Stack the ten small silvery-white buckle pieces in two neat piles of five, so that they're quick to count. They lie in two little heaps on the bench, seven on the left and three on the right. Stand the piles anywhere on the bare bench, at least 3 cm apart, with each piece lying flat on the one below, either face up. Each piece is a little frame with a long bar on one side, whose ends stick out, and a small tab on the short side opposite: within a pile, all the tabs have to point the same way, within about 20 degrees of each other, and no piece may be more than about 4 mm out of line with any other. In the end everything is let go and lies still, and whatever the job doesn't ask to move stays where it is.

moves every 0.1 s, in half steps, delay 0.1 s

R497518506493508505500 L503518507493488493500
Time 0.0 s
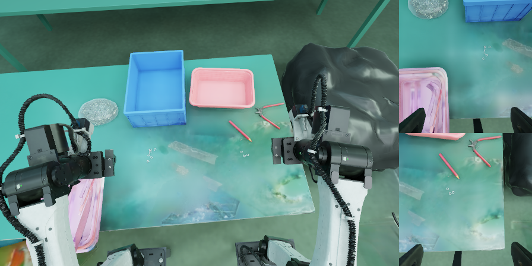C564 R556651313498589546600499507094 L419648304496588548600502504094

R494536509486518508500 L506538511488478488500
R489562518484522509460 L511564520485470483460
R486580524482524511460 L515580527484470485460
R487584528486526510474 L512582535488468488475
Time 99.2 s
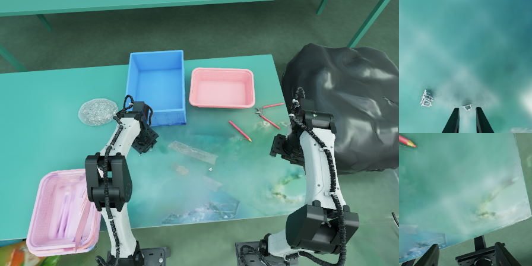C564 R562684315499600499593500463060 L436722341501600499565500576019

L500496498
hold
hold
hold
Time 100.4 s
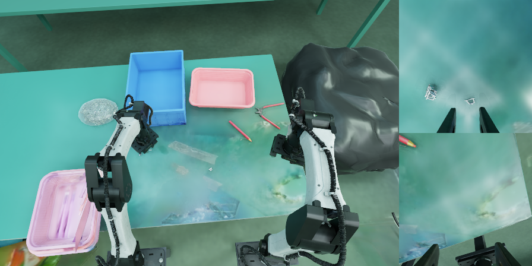C564 R562684315499600499593500463060 L436720340501600497568502573026

L454448484508536499500
L453464479504536499500
L465474477502530498500
L476480475500532500500
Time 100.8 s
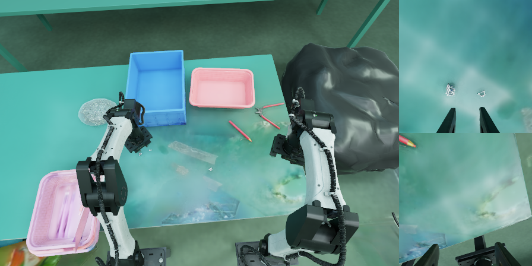C564 R562684315499600499593500463060 L430715339501600499577500564027

L480480476502534498500
L483484481502534498500
L484490485504530499500
L489492492504528499500
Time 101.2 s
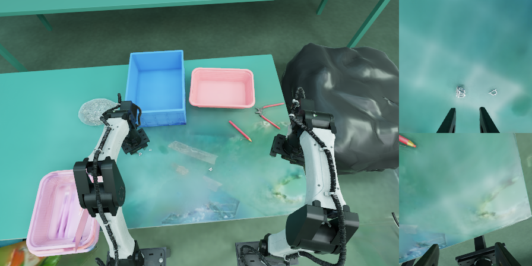C564 R562684315499600499593500463060 L428716337501600496585501553027

L495494493504524499500
L494494499506526499500
L494500499506530499500
L494500499506524499500
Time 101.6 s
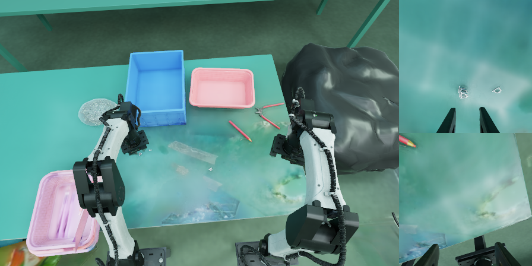C564 R562684315499600499593500463060 L428717336501600495590501543027

L494498501508518499500
L495494505510510500500
L493494507510508500500
L494492509510506500500
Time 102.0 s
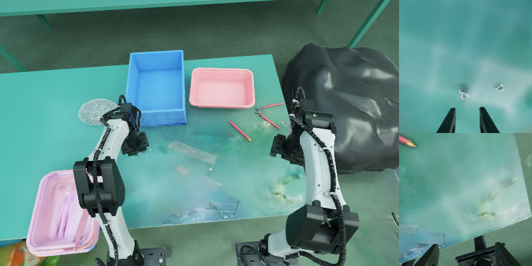C564 R562684315499600499593500463060 L428718335501600494593501537027

L494490509510506500500
L495488507510504500500
L495486507508502499500
L497486508508500499500
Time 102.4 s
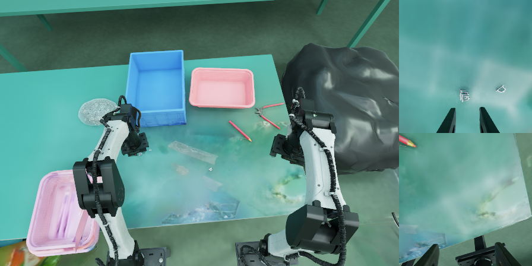C564 R562684315499600499593500463060 L427718335501600496594500534027

L499492506
hold
hold
hold
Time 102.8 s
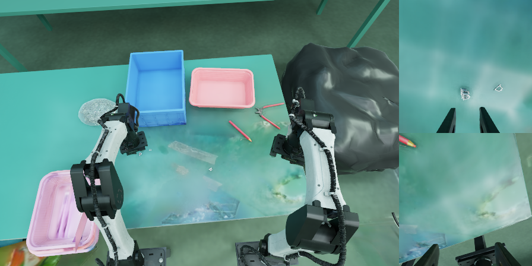C564 R562684315499600499593500463060 L427716336501600499594500534027

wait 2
L500508498
L498516498
L496524497
L496526499
L495520503
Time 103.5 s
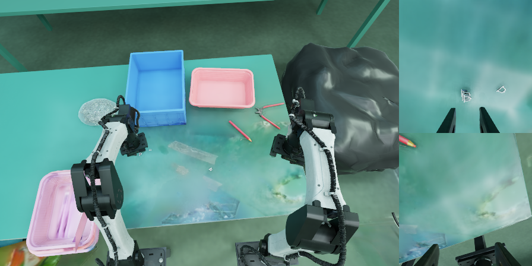C564 R562684315499600499593500463060 L427718335501600498594500534027

L497520506
L497524504
L498524502
L498526500
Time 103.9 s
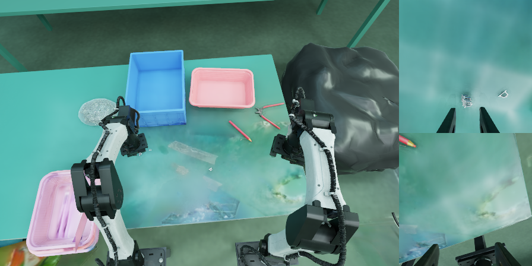C564 R562684315499600499593500463060 L426720336501600500594499535027

L498526502
L498528500
L498528498
L498526498494500501500
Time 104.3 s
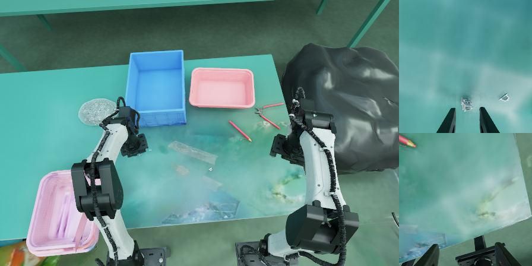C564 R562684315499600499593500463060 L426721336501600501594499535027

L499524496494500501500
L498522498494500499500
L501522496494500499500
L500522498494500499500
L500522498494500499500
L500520498494500499500
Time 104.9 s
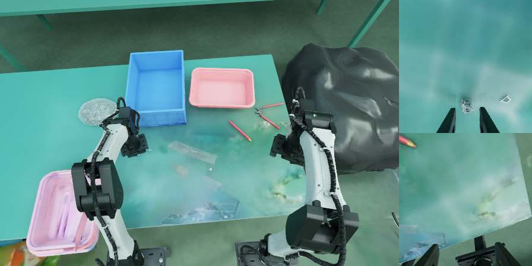C564 R562684315499600499593500463060 L426722336501600500594499535027

L500512500
hold
L499498504
L499498504
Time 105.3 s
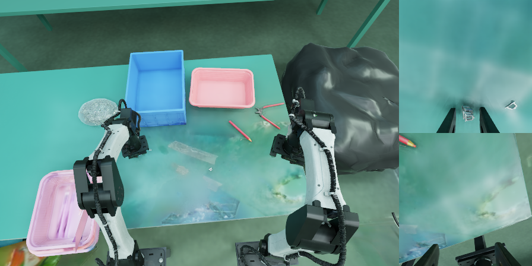C564 R562684315499600499593500463060 L426724335501600498594500535027

L499498504
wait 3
L500498500500500500482
L500498500500500500482
L500498500500500500491
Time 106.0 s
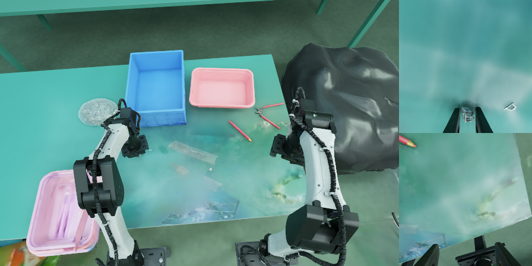C564 R562684315499600499593500463060 L426724336501600498594500535009

hold
hold
hold
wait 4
L500500498500500500517
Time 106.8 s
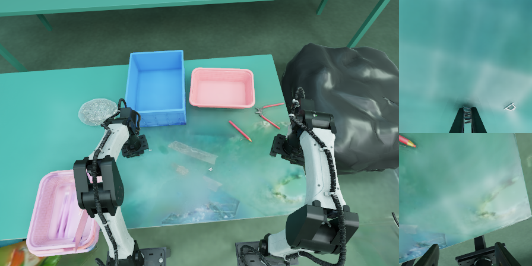C564 R562684315499600499593500463060 L426724336501600498594500535009

L500500498500500500517
L500500498500500500510
hold
hold
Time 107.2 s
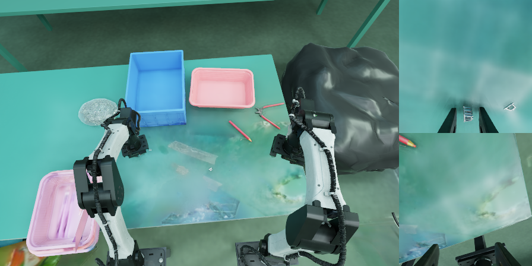C564 R562684315499600499593500463060 L426724336501600498594500535025

hold
L502478502506500501500
L501458508512500500500
L500444510516500501500
L499428514520500502500
L506440513516488501500
L513460508508476499500
L527476509500466498494
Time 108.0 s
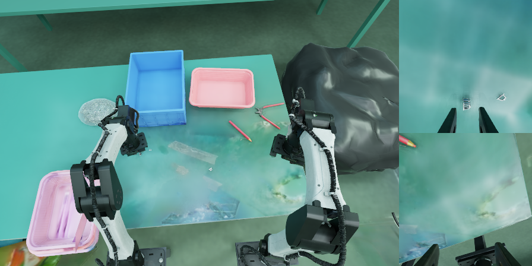C564 R562684315499600499593500463060 L426719337500600503593498536025

L537478511498460498494
L547488509494458497500
L549506499488460498500
L540518491486464498500
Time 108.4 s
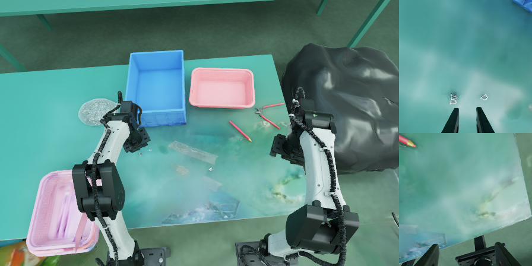C564 R562684315499600499593500463060 L430716341500600506586497550020

L528520489486468499500
L522516492490470500500
L519514497492474499500
L521514498492476499500
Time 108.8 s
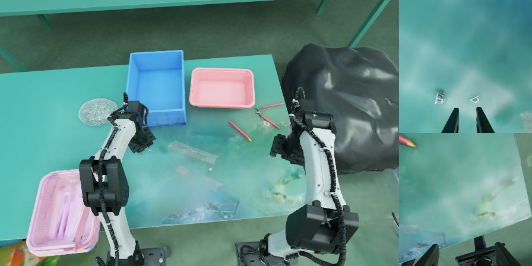C564 R562684315499600499593500463060 L433719341501600502579498562020

L519512495492480499500
L515512497492474499500
L513512496494468499500
L511510496494472499500
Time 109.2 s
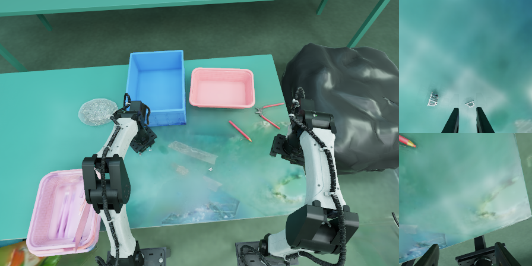C564 R562684315499600499593500463060 L434720342501600501572499569020

L511508494494482499500
L511504494496488499500
L511502494496492499500
L511502494496494501500
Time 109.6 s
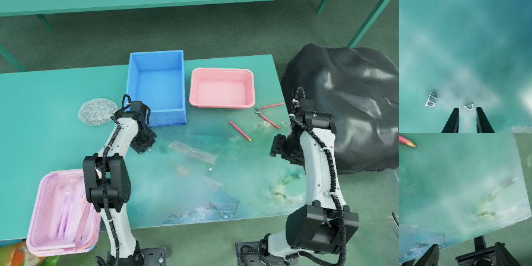C564 R562684315499600499593500463060 L434721342501600500566499575020

L511502494
L509502496
L505502495
L499502494
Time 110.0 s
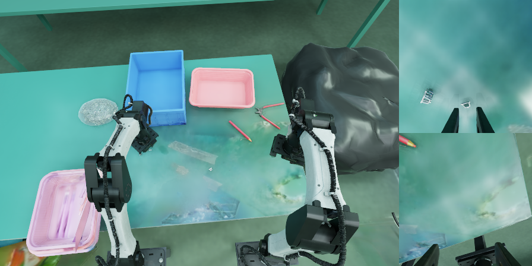C564 R562684315499600499593500463060 L436721342501600500565499576020

L499500496
L498500498
hold
hold
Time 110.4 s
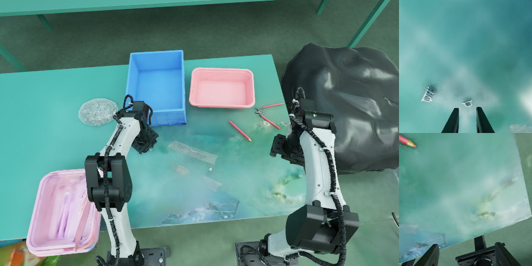C564 R562684315499600499593500463060 L436721341501600498564500576020

hold
L498504500
L498506500
L500510500
L500512498
L500514498
L500516498
L500516500
L498518500
L498518500
L500514500
L498514500
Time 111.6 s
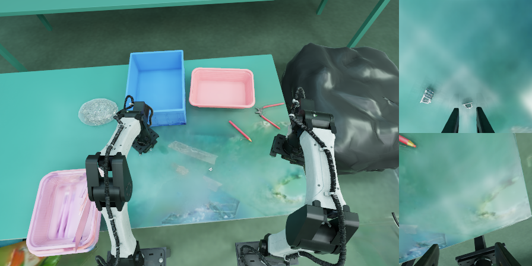C564 R562684315499600499593500463060 L436722341501600498565501576020

L498514500
L498514500
L500510502
L499506504
L499502504
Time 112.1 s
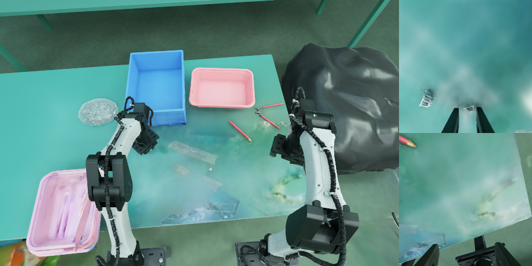C564 R562684315499600499593500463060 L436724340501600498565501576020

hold
hold
hold
hold
L500498500500500500490
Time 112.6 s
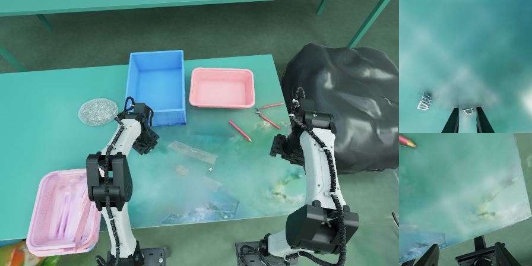C564 R562684315499600499593500463060 L436724341501600498565501576020

L500498500500500500490
L498498500500500500495
hold
hold
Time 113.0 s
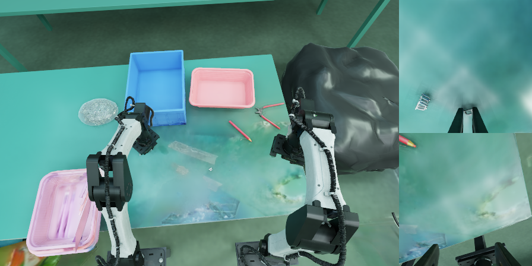C564 R562684315499600499593500463060 L436724341501600499565500576011

hold
L497478504506500499500
L499456508511500498500
L500442510514500499500
L499428514519500497500
L515412507516508499500
L529404497513518498500
L556412484506524499500
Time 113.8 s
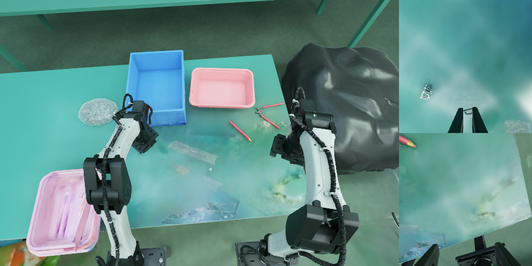C564 R562684315499600499593500463060 L437719342501600503565497576011

L576418475502526500500
L578422473502526500500
L578432472502524500500
L575442469504522501500
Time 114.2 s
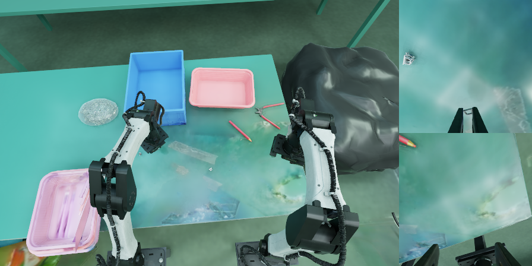C564 R562684315499600499593500463060 L448714338501600502574498567011

L572448470504520501500
L577454469502518498500
L576458463500518500500
L572462464500514500500
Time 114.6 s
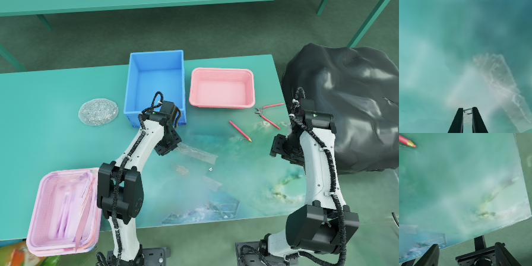C564 R562684315499600499593500463060 L461712335501600501582499557011

L574462463500516500500
L575462465500516498500
L573462466500514498500
L574470471500514498500
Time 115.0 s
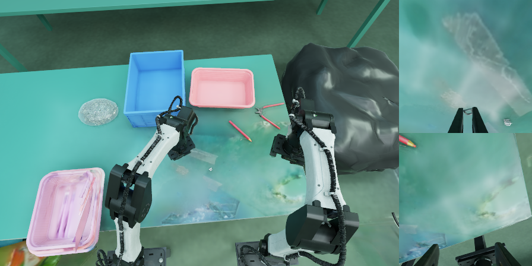C564 R562684315499600499593500463060 L474711329500600499588500548011

L576482471500514498500
L576496471500514498500
L574512471498514500500
L567520478496512499500
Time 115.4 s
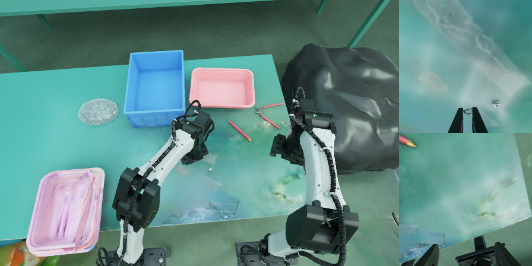C564 R562684315499600499593500463060 L487711323500600500593500537011

L559524486496510499500
L552518495500508498500
L542504502503504494500
L540500505503506494500
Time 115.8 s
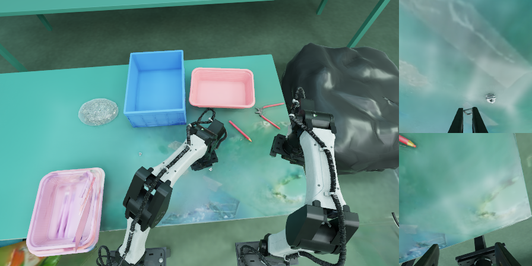C564 R562684315499600499593500463060 L493716319498600496595503532011

L537502507503506494500
L537504507503508494500
L534504504503508494500
L533502506503510494500
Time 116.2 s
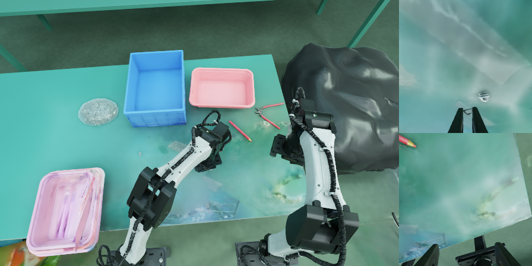C564 R562684315499600499593500463060 L497717318497600496596504529011

L531500508503510492500
L527504509503516494500
L525506511503524494500
L521504510503522494500
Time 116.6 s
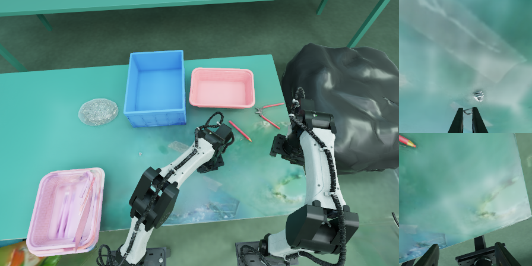C564 R562684315499600499593500463060 L498718317498600497597503525011

L519500509503516494500
L517498509503512494500
L515498507503508494500
L515498507501508496500
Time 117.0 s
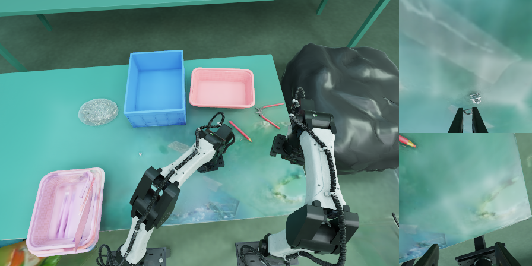C564 R562684315499600499593500463060 L499719318498600497598502520011

L513498506501506496500
L511498504501504496500
L511496504
L509494504
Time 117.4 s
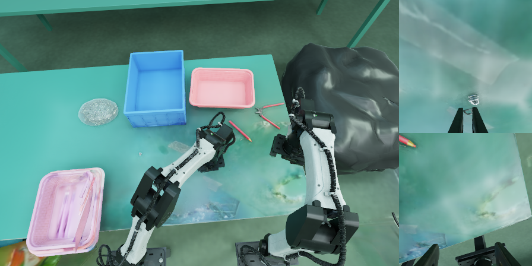C564 R562684315499600499593500463060 L500719318498600498598502517011

L508494503
L506498501
hold
hold
